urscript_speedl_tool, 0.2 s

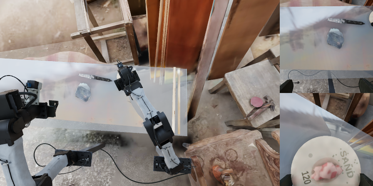R -88 1034 296, -24 86 46, 88 0 47, 91. L -402 750 108, 4 88 47, 100 -1 -7, 92. Camera 1048, 0 98 20, 100 0 0

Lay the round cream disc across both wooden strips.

speedl(in_tool([0.000, 0.000, 0.000, 0.00, 0.00, 0.00]), a=5) # right
rq_move(1) # right
speedl(in_tool([0.000, 0.000, 0.000, 0.00, 0.00, 0.00]), a=5) # left
rq_move(0) # left
